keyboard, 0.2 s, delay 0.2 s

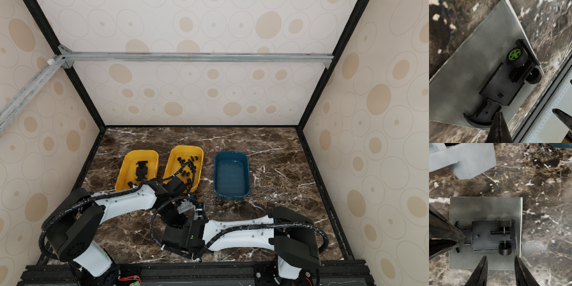R -45 800 243, -3 89 45, 100 3 0, 31. L -106 834 263, 41 86 -29, 62 -50 -60, 0. Camera 866, 1 76 65, 100 -2 0

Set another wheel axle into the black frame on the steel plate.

R> a10 r15 k5 e2 j13 x9 L> a2 r23 w15 i2 z40
